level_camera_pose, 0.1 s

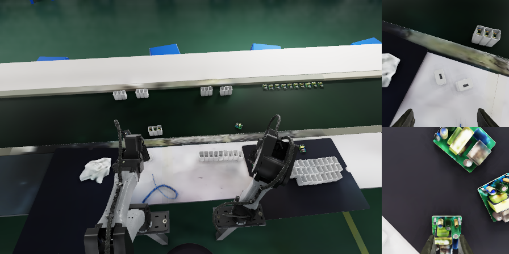R 327 956 428, 8 99 15, 89 -1 -45, 25. L -253 806 409, -27 75 60, 92 1 40, 66. Camera 984, -1 83 56, 100 1 0
R582739357508599515589499455025 L437701352473575560592501540066

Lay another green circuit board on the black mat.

R583738358509598517589500454049 L437701352473575560592501540067
